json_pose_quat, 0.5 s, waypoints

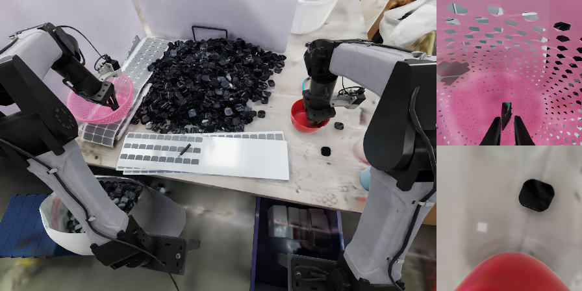R 433 -212 17, 3 -23 -97, -99 -16 1, 23. L 408 454 67, 11 -4 -99, -23 -97 1, 17. Camera 56 5 553, 43 13 -90, 13 -99 -8
{"right": {"position": [0.433, -0.212, 0.017], "rotation": [0.078, 0.757, -0.643, 0.086], "gripper": 0.023}, "left": {"position": [0.408, 0.454, 0.067], "rotation": [0.012, 0.992, -0.114, 0.057], "gripper": 0.017}}

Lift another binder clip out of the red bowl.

{"right": {"position": [0.434, -0.212, 0.017], "gripper": 0.011}, "left": {"position": [0.407, 0.448, 0.142], "rotation": [-0.005, 0.989, -0.125, 0.085]}}
